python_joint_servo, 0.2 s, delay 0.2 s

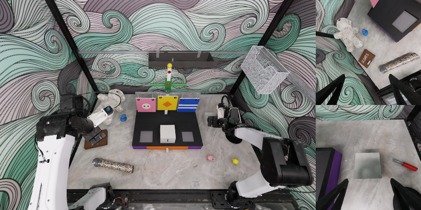R joints -4 94 49 -1 -1 -1, 421 -321 82, 70 -1 -72, -2 -100 0, 97. L joints 9 67 84 -77 2 58, 249 338 281, 49 5 -87, -65 -65 -40, 96. Camera -55 59 792, 65 0 -76, 0 -100 0
right.servo_j([-0.062, 1.642, 0.849, -0.016, -0.023, -0.021])
right.gripper.move(0.097)
left.servo_j([0.165, 1.168, 1.461, -1.352, 0.035, 1.005])
left.gripper.move(0.096)

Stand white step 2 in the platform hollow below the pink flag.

right.servo_j([-0.059, 1.645, 0.857, -0.009, -0.029, -0.026])
left.gripper.move(0.097)
